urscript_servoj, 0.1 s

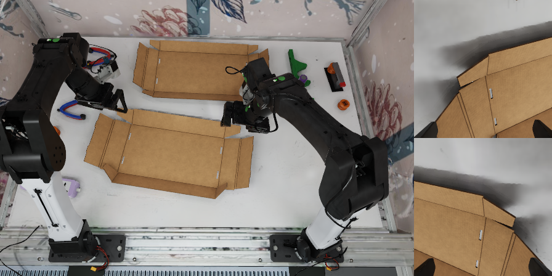R joints 24 106 85 -56 -16 27, 336 -110 103, 6 33 -94, -3 -94 -33, 89. L joints 3 121 106 -78 18 20, 393 264 101, -6 -32 -95, -29 -90 32, 89. Camera -12 -4 847, 38 -2 -92, 0 -100 2
servoj([0.4164, 1.8573, 1.4754, -0.9747, -0.2717, 0.4672]) # right
rq_move(10) # right
servoj([0.0459, 2.1169, 1.8444, -1.3558, 0.3229, 0.3483]) # left
rq_move(9) # left

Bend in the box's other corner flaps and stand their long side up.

servoj([0.3920, 1.8994, 1.5198, -0.9819, -0.3138, 0.3449]) # right
rq_move(8) # right
servoj([0.0269, 2.1724, 1.9132, -1.3732, 0.3685, 0.3987]) # left
rq_move(7) # left
